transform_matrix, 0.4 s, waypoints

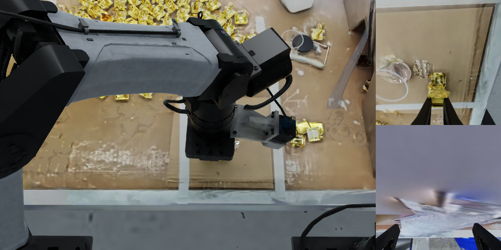R 105 -529 240, 83 -2 -56, -1 -100 4, 94. L 177 -28 32, 0 -1 -100, -100 8 0, 17. Camera -114 0 721, 43 1 -90, 1 -100 -1
right matrix: 0.561 -0.006 0.828 0.105 0.026 -0.999 -0.025 -0.529 0.828 0.035 -0.560 0.240; gripper: 0.094
left matrix: -0.078 -0.997 0.002 0.177 -0.997 0.078 -0.014 -0.028 0.014 -0.003 -1.000 0.032; gripper: 0.017

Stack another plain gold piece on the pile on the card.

right matrix: 0.560 -0.007 0.828 0.105 0.025 -0.999 -0.025 -0.529 0.828 0.035 -0.560 0.241; gripper: 0.095
left matrix: -0.085 -0.996 0.002 0.177 -0.996 0.084 -0.011 -0.027 0.011 -0.003 -1.000 0.031; gripper: 0.035
